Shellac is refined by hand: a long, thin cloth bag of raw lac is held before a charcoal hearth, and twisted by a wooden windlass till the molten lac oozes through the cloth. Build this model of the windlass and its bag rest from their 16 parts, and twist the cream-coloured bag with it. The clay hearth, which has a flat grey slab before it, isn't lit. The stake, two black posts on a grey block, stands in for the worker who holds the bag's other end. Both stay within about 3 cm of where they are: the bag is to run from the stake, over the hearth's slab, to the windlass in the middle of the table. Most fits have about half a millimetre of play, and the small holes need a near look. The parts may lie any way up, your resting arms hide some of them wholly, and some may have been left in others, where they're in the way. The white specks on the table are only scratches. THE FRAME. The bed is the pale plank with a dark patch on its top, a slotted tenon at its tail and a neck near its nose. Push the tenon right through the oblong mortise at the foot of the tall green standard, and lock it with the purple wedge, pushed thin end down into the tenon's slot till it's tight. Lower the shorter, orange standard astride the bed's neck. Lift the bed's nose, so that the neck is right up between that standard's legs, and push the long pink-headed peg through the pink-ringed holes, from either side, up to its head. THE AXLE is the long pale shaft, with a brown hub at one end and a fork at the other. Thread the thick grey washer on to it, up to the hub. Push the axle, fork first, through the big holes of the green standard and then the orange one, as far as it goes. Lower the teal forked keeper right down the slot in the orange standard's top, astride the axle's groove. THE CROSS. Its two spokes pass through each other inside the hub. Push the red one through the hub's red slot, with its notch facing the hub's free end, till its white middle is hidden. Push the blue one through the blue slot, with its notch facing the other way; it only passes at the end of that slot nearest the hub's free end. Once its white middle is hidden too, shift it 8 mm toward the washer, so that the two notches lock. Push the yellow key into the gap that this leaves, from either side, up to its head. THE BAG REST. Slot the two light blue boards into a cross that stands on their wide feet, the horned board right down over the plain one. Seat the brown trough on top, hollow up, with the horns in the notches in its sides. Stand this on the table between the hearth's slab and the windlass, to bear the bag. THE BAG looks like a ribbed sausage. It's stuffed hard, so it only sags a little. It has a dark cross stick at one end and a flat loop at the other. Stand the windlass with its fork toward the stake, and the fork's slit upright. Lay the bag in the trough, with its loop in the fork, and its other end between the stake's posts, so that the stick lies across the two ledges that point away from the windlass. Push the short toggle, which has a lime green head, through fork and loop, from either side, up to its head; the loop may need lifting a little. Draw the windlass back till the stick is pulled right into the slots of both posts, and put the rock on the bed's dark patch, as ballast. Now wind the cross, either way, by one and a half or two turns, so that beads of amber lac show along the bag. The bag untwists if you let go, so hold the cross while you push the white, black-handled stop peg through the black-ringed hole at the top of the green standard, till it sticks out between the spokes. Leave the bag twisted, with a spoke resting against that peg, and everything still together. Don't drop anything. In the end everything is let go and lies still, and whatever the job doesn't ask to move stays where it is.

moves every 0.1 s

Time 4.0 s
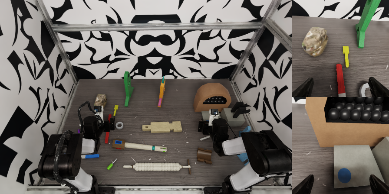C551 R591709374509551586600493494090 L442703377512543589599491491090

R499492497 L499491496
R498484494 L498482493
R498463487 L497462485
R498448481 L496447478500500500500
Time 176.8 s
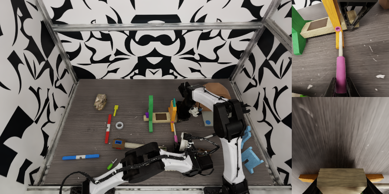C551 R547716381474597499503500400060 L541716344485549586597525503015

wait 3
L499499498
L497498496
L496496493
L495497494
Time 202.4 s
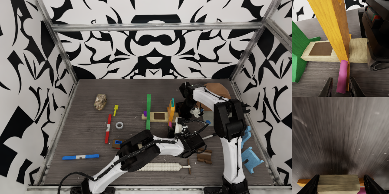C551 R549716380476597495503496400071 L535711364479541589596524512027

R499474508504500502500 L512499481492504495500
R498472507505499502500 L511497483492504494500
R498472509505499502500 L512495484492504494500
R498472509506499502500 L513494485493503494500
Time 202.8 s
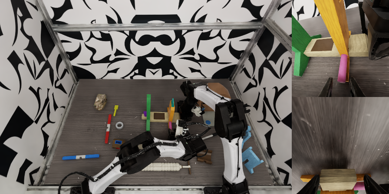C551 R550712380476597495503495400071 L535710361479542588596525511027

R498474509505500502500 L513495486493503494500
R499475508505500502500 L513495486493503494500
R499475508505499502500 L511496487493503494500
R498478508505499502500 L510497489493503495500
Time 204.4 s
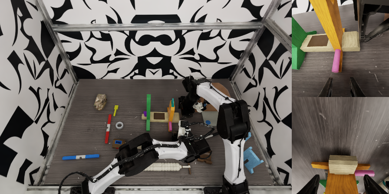C551 R550705382475597500503500400071 L539708356484548586598519507027

L498502500
L498501500
L498501500
L497501500
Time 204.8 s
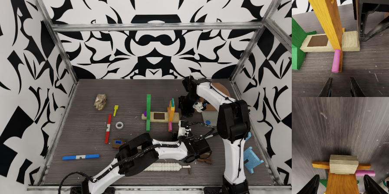C551 R550705382475597500503501400071 L539708356484548586598519507027

R500502499 L498502500
L498501500
hold
hold
L495495501500502500500
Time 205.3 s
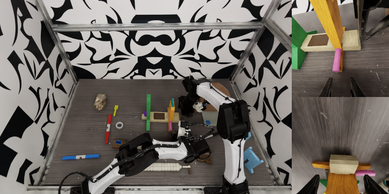C551 R550705382475597500503501400071 L539709356484549586598521506027

L490490501499506500500
R499495499499500503500 L483480498497513500500
R497489499499500505500 L484470497496519498500
R495475498499501512493 L486468498495523496500
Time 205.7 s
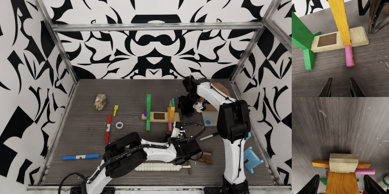C551 R549704382472596499503500400070 L530703353493552585597525493027

R493461498500502517493 L490471500495525496500
R494464497500501515500 L500483502496520496500
R492457496501501517494 L501492500496521498500
R488453495500500519494 L499496498495523499500
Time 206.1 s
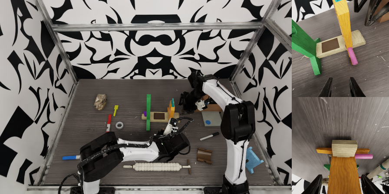C551 R548695382458591501499500400061 L524697351509556583594523474027

R490463494500500515500 L497499498496519499500
R490459495500500517495 L497495499496520497500
R489455493500500519495 L498496498496523496500
R491462494500500516500 L499500497496519497500
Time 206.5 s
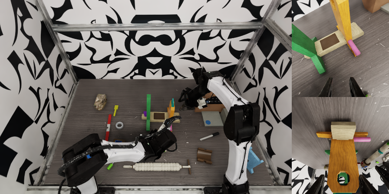C551 R546685382444583501498500400055 L518698350522561576587523457027

R491457495500501518500 L498500497496521497507
R489453494500501520500 L499501495496524496507
R490461495500501516500 L499502496497519496500
R493471495500500511500 L497501496497521496500
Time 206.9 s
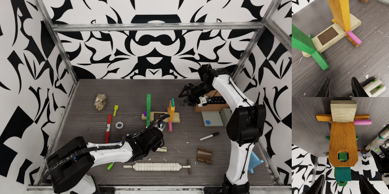C551 R544675382432573503497501400055 L512700348533565568578521442033

R494482495499500507500 L499500494496525496500
R496488496499500504500 L491502492495528497506
R498491497499500503500 L488502491495529497506
R498492498 L490503488495532497506
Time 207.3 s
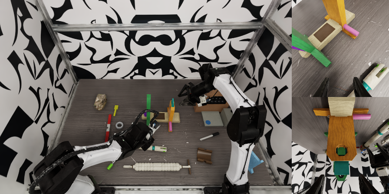C551 R543673381430571502497500400055 L505701347546568557565518427040

R499493499 L490507484494533498500
R499495499 L488508482493534499500
R500497499 L488508480493535499500
R500498500 L487508479492535498506
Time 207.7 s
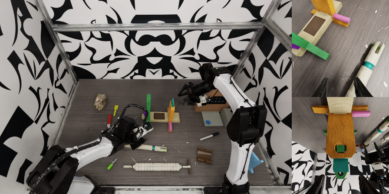C551 R543672381429570501497499400055 L496704345556573540545514412043

L486508478492535498506
L496503482494528497500
L498500485495526496500
L498500487495524495500
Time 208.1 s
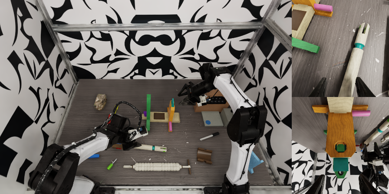C551 R543671381429570502497499400055 L490706341562576521522509403047

L494500489494522495500
L498499492495517495500
L500498491496515495500
L501498492496514495500
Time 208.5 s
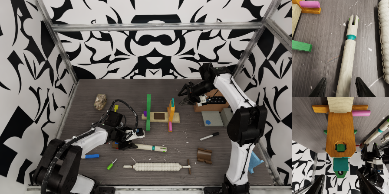C551 R543671381429570502497499400055 L487707338563577510508506400047

L499499494496512495500
L498499496495511495500
L499498495495511495500
L499498496495511495500
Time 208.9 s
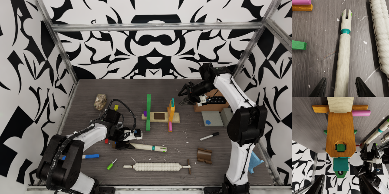C551 R543671381429570502497499400055 L484708337563578502499504400047

L501497496496509494500
L503497497496506494500
L505496497496504494500
L506495499497502494500
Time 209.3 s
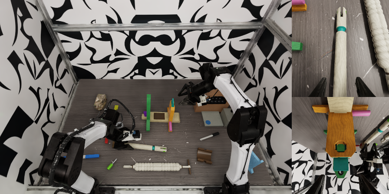C551 R543671381429570502497499400055 L483709336563578498493503400047

L507495501497501494500
L507495502497501494500
L506496502497501495500
L504497501498500496500
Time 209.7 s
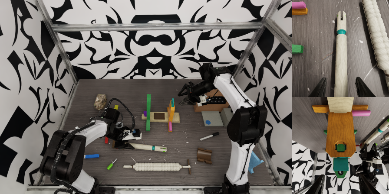C551 R543671381429570502497499400055 L484708337566575496492502400047

L502498499498500497500
hold
hold
hold
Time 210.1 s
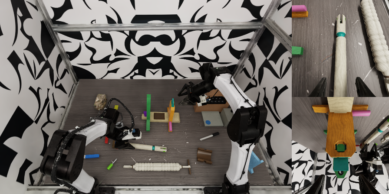C551 R543671381429570502497499400055 L485707337567574495492500400047

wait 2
R495503499
R490506499
R486510498
R485513498500500500500
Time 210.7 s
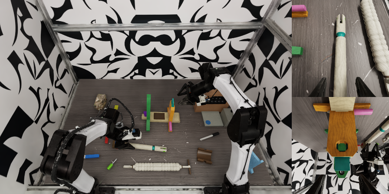C551 R541672381428570503496500400055 L485707336567574495492500400047

R485515497
R488514499
R491512499
R492511499
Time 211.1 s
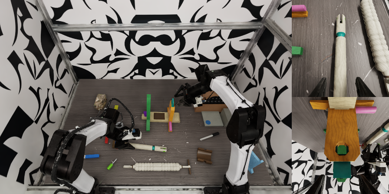C551 R538674381428569503496501400055 L485707337567574495492500400047

R491512498
R491512497
R491512497
R494511497
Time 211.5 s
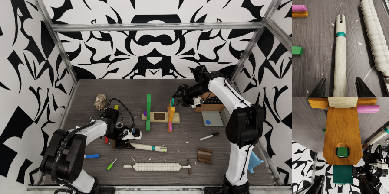C551 R536676382428569504496501400055 L485707337567574495492500400047

R496509497
R498509496
R498509495
R498509495
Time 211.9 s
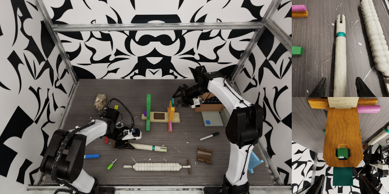C551 R536677381428569503496501400055 L485707337567574495492500400047

R498506496
R498503498
hold
hold
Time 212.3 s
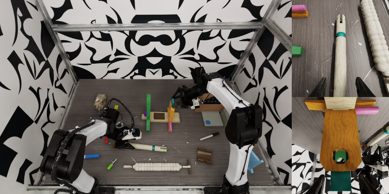C551 R535678381429570503496500400055 L485707337567574495492500400047

hold
R500500500500500500463
R500500500500500501463
R500499500500500501481
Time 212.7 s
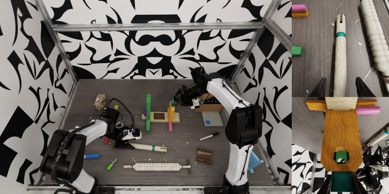C551 R535678381429570503496500400031 L485707337567574495492500400047

R500500499499500500488
R500499499499500500488
R500499499499500500488
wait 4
R500497500
R500496500
R500492500
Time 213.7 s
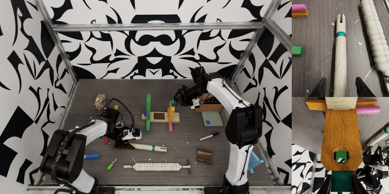C551 R535677381429570503496500400031 L485708337567574495492500400047

R500490500
R500486500
R500484500
R500483500
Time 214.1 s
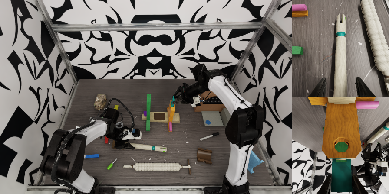C551 R535672381429570504496501400031 L485708337567574495492500400047

R500483500
R500485500
R500487500
R500497500497500500490
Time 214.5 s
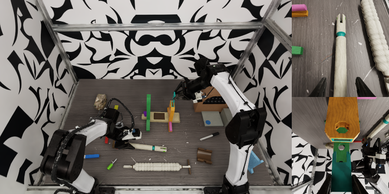C551 R536663381428569506496504400031 L485708337567574495492500400047

R500507500496500500490
R500514501495500499490
R499513502496499500490
R499513503497499500490
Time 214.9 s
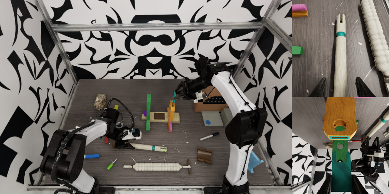C551 R536663380428570504496502400031 L485708337567574495492500400047

R499512504
R499510504
R499506503
R499502502
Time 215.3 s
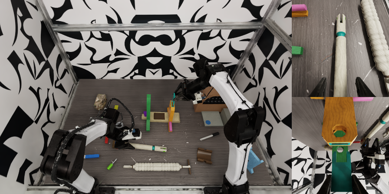C551 R536666380429570502496499400031 L485708337567574495492500400047

hold
hold
hold
hold
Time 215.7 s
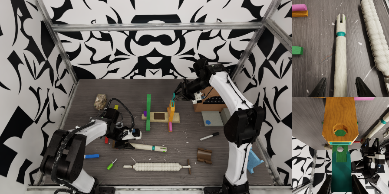C551 R535666381428570502497500400031 L485708337567574495492500400047

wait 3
R501499496501499496490
R502497493502498493490
R505494487505495487490
R507491482508493482490
